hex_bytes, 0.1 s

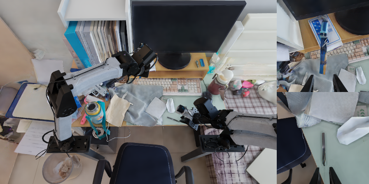R 236 846 287, -54 82 22, 40 2 92, 18. L 8 649 490, 15 79 59, 97 0 -25, 33. Camera 895, -1 88 48, 100 1 0

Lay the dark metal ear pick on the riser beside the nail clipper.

7FA8037FF7F98127FBCE1800800800800800800A51
